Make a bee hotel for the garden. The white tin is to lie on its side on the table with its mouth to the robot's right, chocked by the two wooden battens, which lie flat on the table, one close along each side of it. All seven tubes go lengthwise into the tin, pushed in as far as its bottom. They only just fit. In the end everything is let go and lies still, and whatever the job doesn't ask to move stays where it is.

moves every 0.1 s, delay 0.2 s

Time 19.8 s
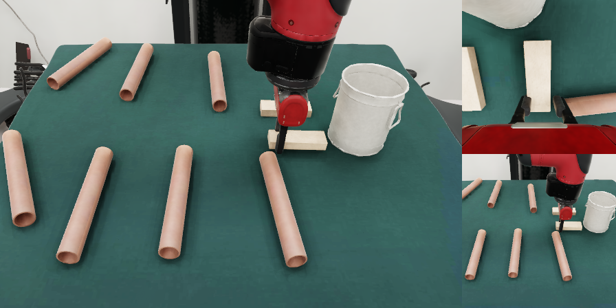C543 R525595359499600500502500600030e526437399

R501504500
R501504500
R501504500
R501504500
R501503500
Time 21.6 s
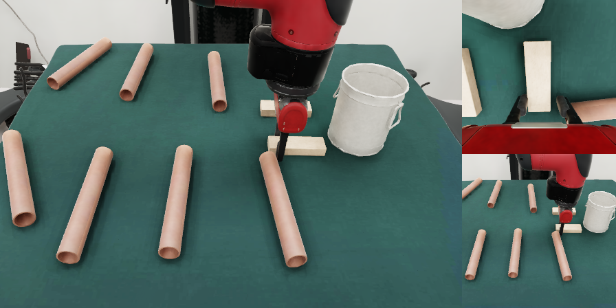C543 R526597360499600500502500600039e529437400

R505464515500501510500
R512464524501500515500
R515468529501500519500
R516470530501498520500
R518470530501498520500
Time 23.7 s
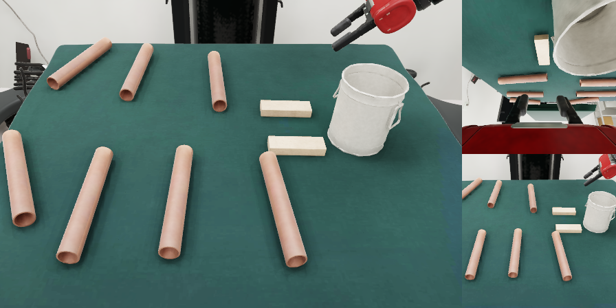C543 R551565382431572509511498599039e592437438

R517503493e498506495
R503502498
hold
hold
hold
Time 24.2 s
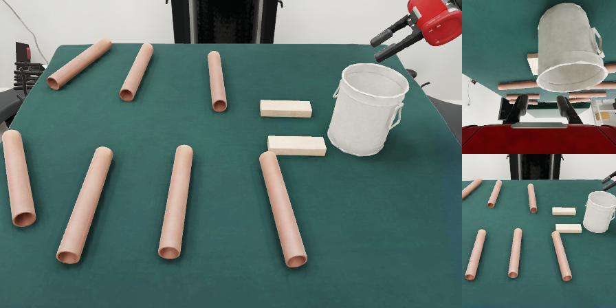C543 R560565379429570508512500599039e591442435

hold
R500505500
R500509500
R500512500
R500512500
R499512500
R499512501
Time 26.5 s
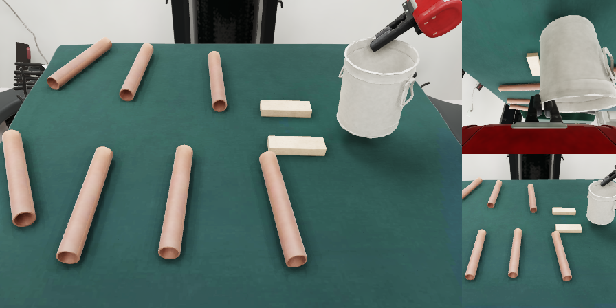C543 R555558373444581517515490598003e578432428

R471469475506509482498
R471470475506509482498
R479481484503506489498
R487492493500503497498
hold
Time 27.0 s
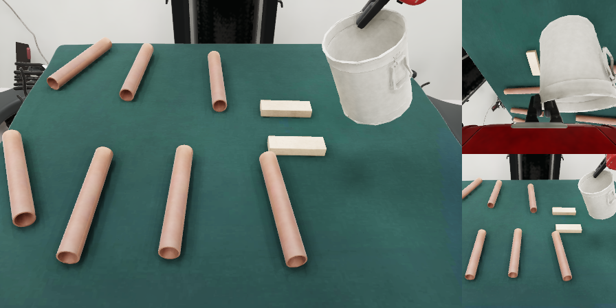C543 R543546362472591530522476594003e556421418

R503499501
R502499500
R502499500
hold
hold
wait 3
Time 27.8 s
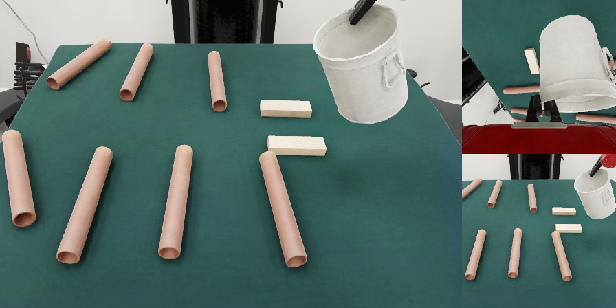C543 R543545363472591530522475594003e551421416

R497504503502501498498e496502496
R491514510507502493498e485508487
R480529519514505487498e468517473
R469541526519508480498e450527462
R464545530521511474498e435534457
R461544531520515470498e423538458
R462540528517517468498e415541463
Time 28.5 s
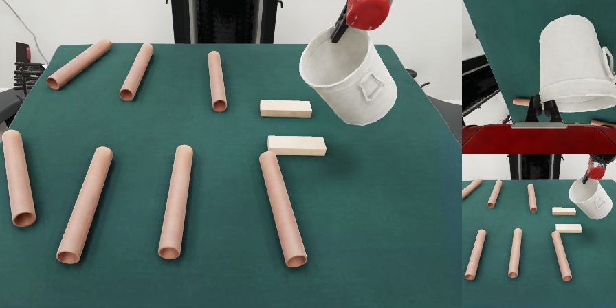C543 R538558371501585552515448584003e536429406

R463536523513520468498e413541470
R466529516509521470498e417539479
R468524512505520475498e426535487
R474518509503516481498e441527493
R482511507502511489498e462518497
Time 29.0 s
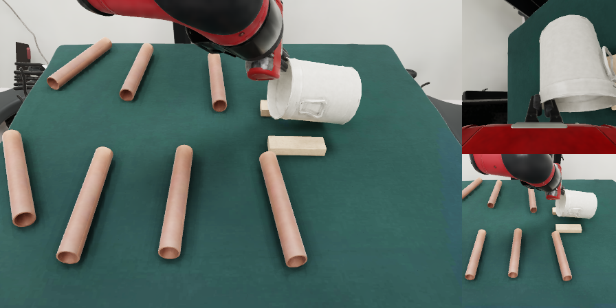C543 R524572380559559556501430572003e503445393

R492505503501505495498e482508499
R497501501
hold
hold
hold
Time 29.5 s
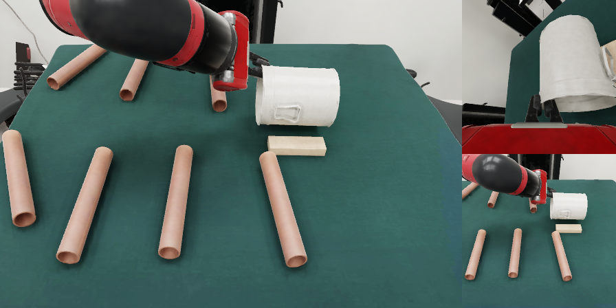C543 R520575381569551551500429570003e490451392

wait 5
R500502500
R500504500
R500505500
R500505500
R500505500500501500498
R500504501
R500503501
R501503501
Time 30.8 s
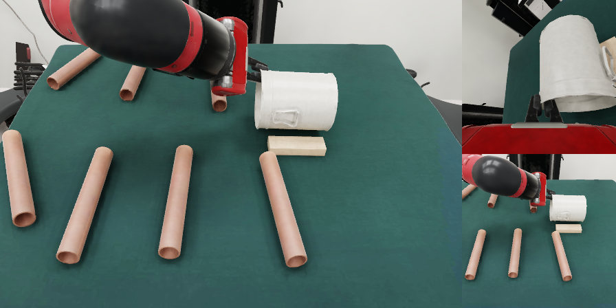C543 R520577381569551551501429570003e490453391

R501503500
R500504500
R500504500500500499498
R500504500
R500504500
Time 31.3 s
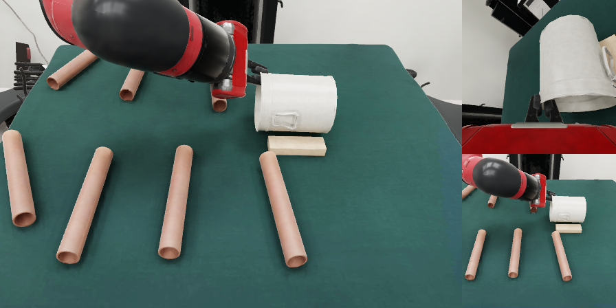C543 R520579381570551551500429570003e489454391

R500504500
R500503500
hold
hold
hold
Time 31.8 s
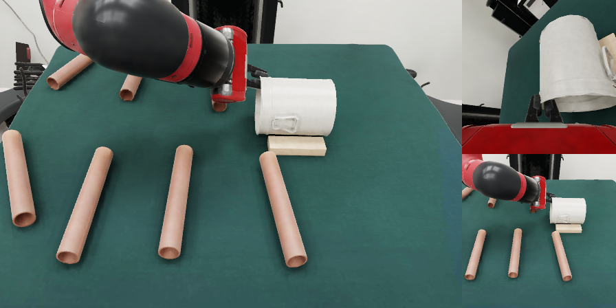C543 R520580381570550551500429570003e488456391

R500500500500501500520
R500500500500501500520
R500500501501500500513
hold
hold
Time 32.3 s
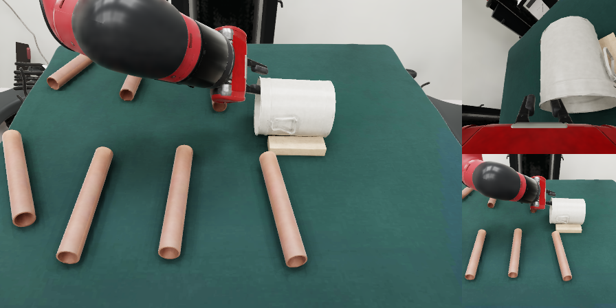C543 R520580381571550551500429570022e488456391

hold
hold
R494494496
R486488491
R481485486499500501509
R479485485499501501509
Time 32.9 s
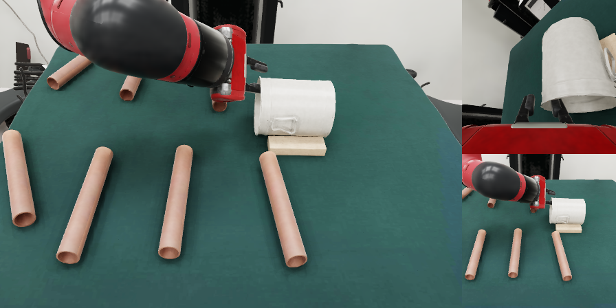C543 R519578380570549552499428569022e488454391

R487476500496497500517
R494468514493492500513
R498475511496494501507
R500489501
hold
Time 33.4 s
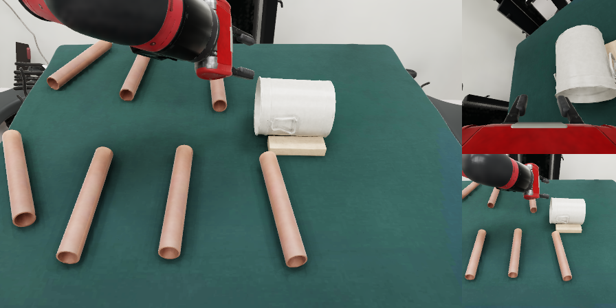C543 R513567381567553553495432573041e488447393

hold
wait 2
R499501501499499500500e499500500
R498507504495496500500e499498501
R496513508490491501500e500495502
R494518513487487502500e501492503
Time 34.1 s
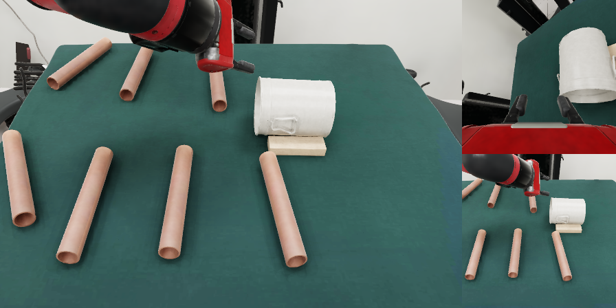C543 R513569382565555553493435576041e489443394

R491522514483483502500e502489503
R489524516480478502500e504487504
R488523515478474502500e505485505
R488522513477470502500e505483506
R487520511476467501500e505483506
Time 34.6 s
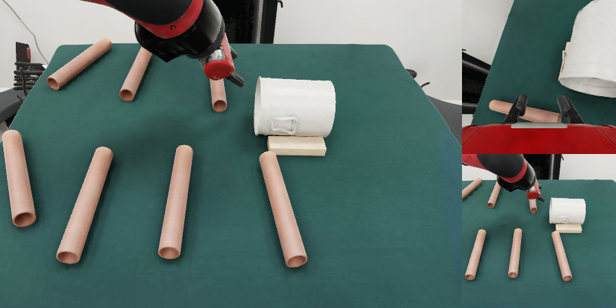C543 R507581389543575550465463586041e490439396

R488516507476464501500e505483507
R489512505478463501500e505483507
R493508500479463501500e506484507
R496504498480464501500e506484507
R501500496481465501500e505485507
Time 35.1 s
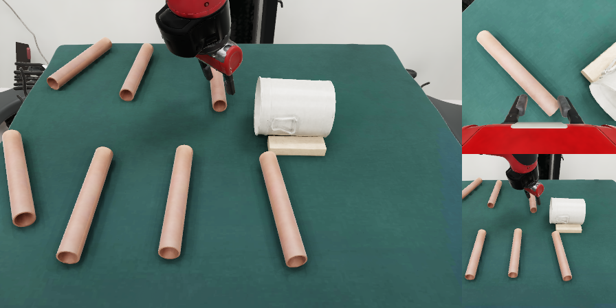C543 R499591391512595530415494553041e492431399

R503497495483468501500e504486507
R506496495486471500500e504489506
R506495496489477501500e503491505
R506495498492484501500e503493504
R505496496495490500500e502496502
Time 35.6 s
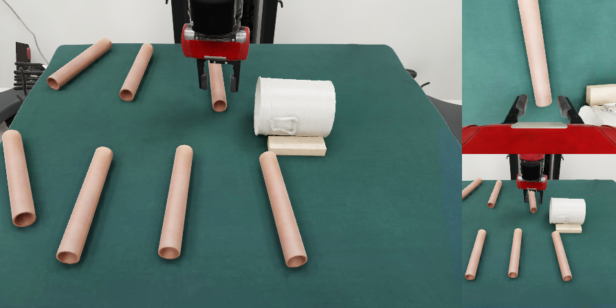C543 R500591389500600504400500499041e494425402

R503498500499497500500e501498501
R501500500
R501500498
R501500498
hold
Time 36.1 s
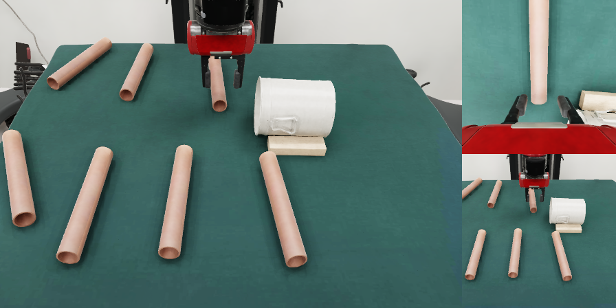C543 R501590388500600500400500491041e495424402

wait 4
R500504500
R499508499
R499511500
R499512501
R499512502
R499512502
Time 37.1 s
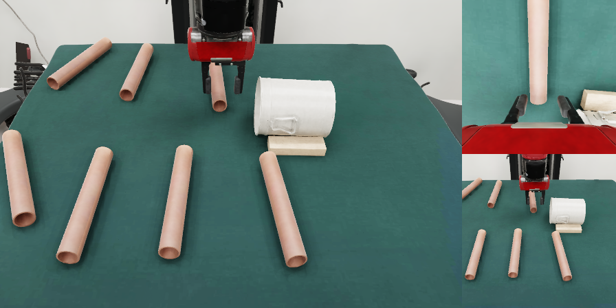C543 R501593387500600500400500491041e495427401

R499512502
R498512501
R498507501500500500473
R499503502500500500473
R498501502500500500485
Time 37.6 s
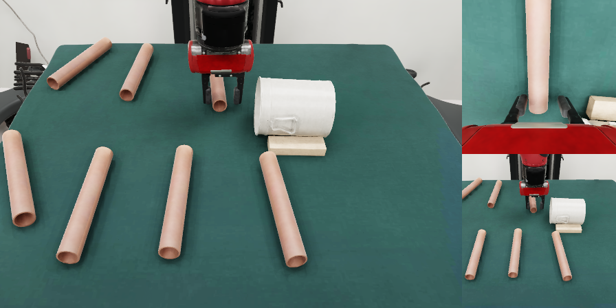C543 R501598387500600500400500491030e495431399

R498501502500500500489
R498501502500500500489
R498501502500500500489
R499489502
R499477502
R490466501500505500490
R481463502499511500490
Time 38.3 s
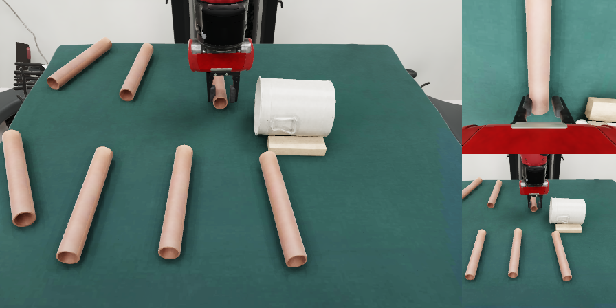C543 R501594388500600501400500491026e493427401

R471465505499516501490
R466468507500519501490
R476481505500512500490
R488493501499504500490
R498499500
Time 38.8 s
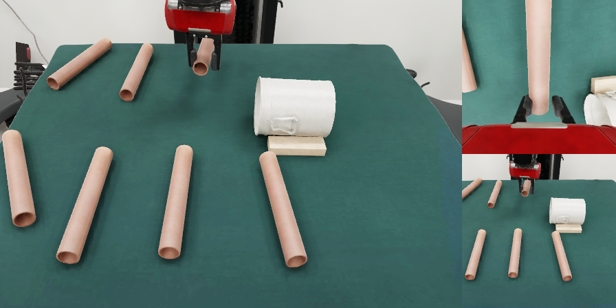C543 R490580390500600500401500514026e489415408

hold
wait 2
R499500499500502500490e501500499
R496503496500508500490e501503497
R492507493501516500490e501507495
R488510489501524500490e501512492
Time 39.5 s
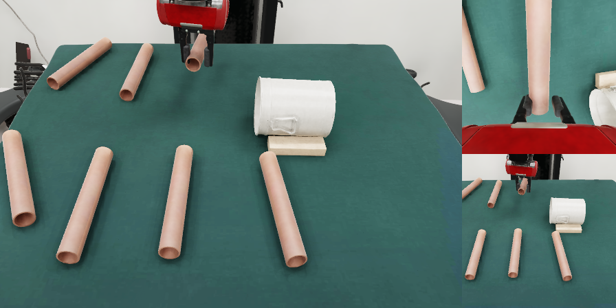C543 R489580390500600500402500519026e487415408

R485513486501529500490e501515490
R482515484501532500490e501517489
R481517483502535500490e501519488
R479517483502536501490e502521487
R478517482500536501490e502521488
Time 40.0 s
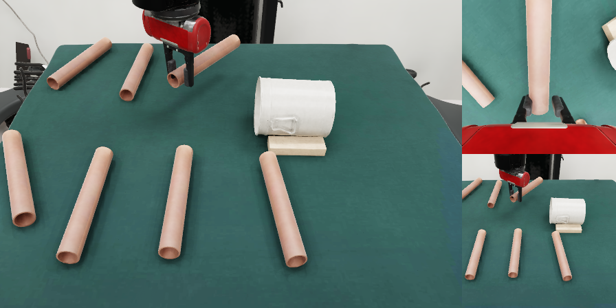C543 R482585382501600501428500569026e488421404

R478517483500535501490e503521488
R479517487501533501490e503520489
R481515487500528502490e503519490
R484512489500523502490e502515492
R488509492500517501490e502512494
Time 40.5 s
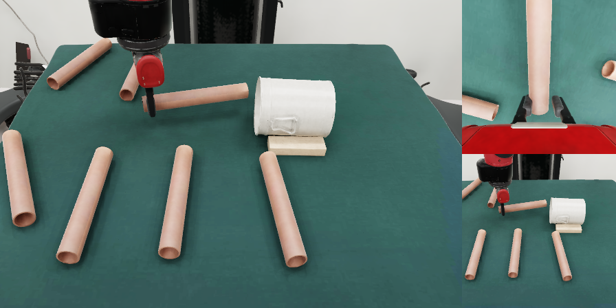C543 R471593373500600500483500599026e488430400

R492506495499509500490e502508496
R497503499500504500490e502504498
R501502504
hold
hold
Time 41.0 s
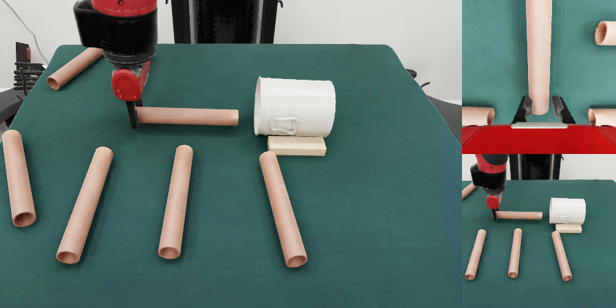C543 R468595371500600500500500600026e489434398

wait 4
R504500500
R509500500
R513500500
R514500501
R514500501500499500490
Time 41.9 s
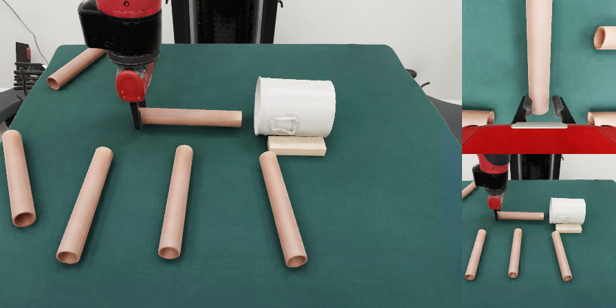C543 R470595371499600500500500600026e491434398

R514500501
R515500500
R515500500
R515500500
R516499501
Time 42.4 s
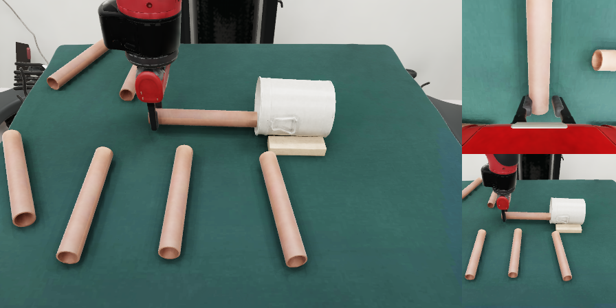C543 R477595371499600500500500600026e496434397

R516499501
R516499501
R515499500
R515499500
R516499500
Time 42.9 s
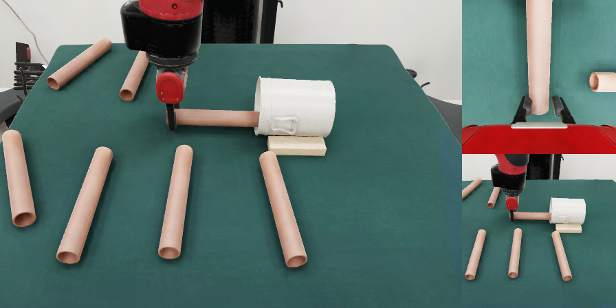C543 R484595371499600500500500600026e502433397

R516499500
R515500500
R514500500
R510500501
R509500501
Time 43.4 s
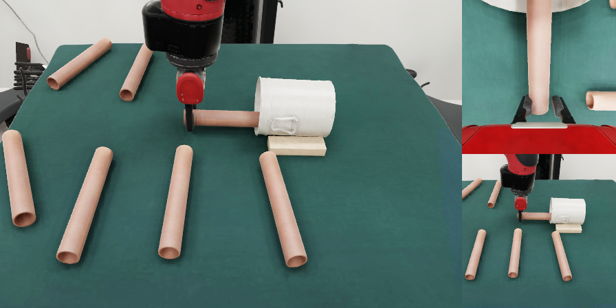C543 R491595371499600500500500600026e508433397

R510500501
R510500501
R510500501
R508501501
R508501502
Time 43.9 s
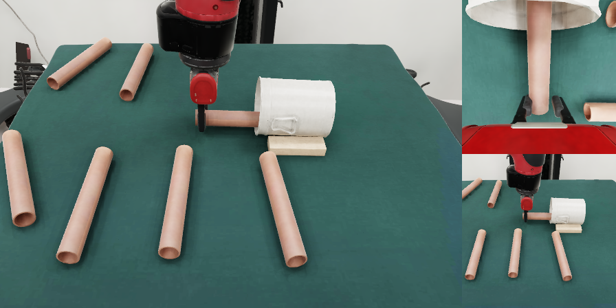C543 R495595371499600500500500600026e512433398

R507501502
R507501501
R506501501
R505502501
R504502501
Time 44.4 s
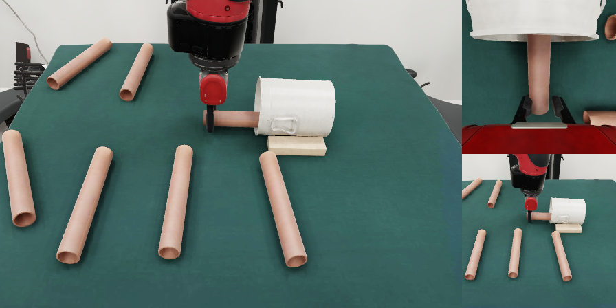C543 R499596371499600500499500600026e514434398

R504501501
R503500500
R503501500
R503501500
R503501500
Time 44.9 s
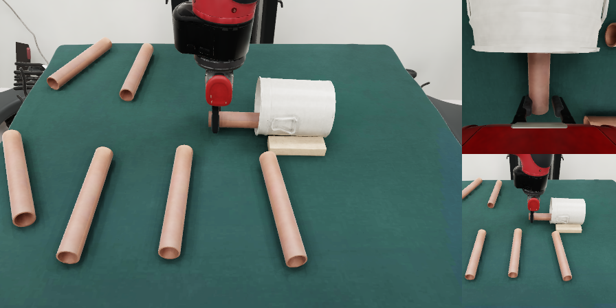C543 R500596371499600500499500600026e516434398

R503501500
R504501500
R504501500
R504500500
R504500500
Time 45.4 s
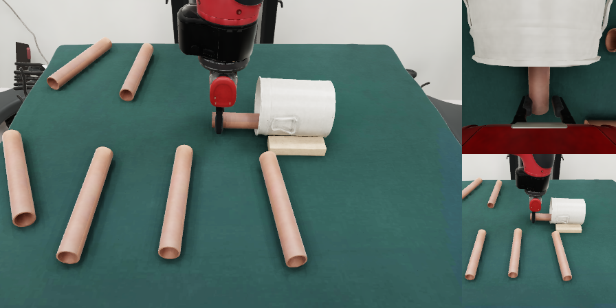C543 R502597371499600500499500600026e517434398

R503500500
hold
hold
hold
hold
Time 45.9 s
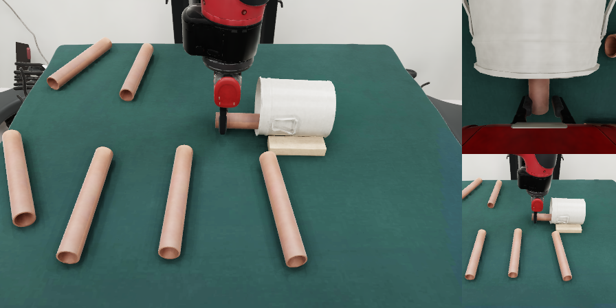C543 R503597371499600500499500600026e518434398

R500500500500500499514
R500500500500500499508
hold
hold
hold
hold
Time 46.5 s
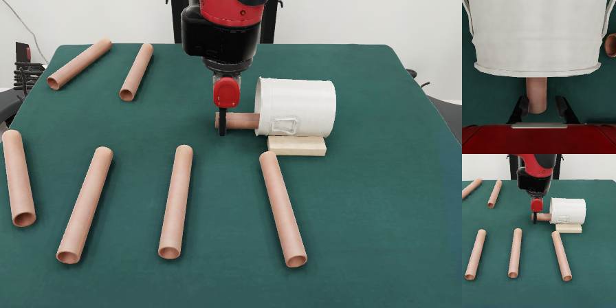C543 R503597371500600500500500600034e517434398

hold
R499489500
R498478500
R502468491500505500509
R508464484500510501509
R516465475499514501505
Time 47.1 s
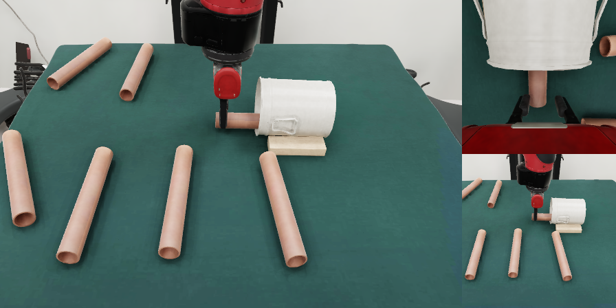C543 R503590371501600501503499600037e520430401

R520469472498517501500
R521471471499518501500
R522472472500517501500
R514483481499508501500
R507496494
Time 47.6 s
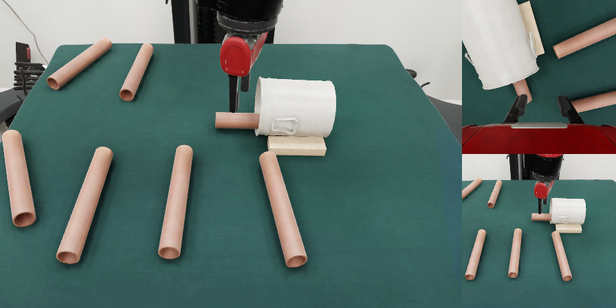C543 R511574359501600501536499593041e534424407

hold
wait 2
R500501501500501501500e502501500
R501502499500503500500e501502499
R502503497500506500500e499503498
R503505495500510500500e498505496
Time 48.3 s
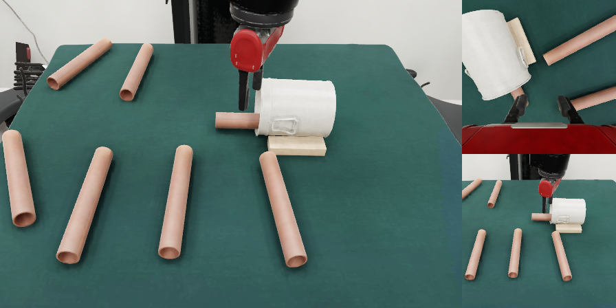C543 R513573357500600500537500593041e540425408

R505507494500512499500e497507495
R505509493500514499500e495508494
R505511493500516500500e494509493
R505511492500517500500e494510493
R506512492500518499500e494511492
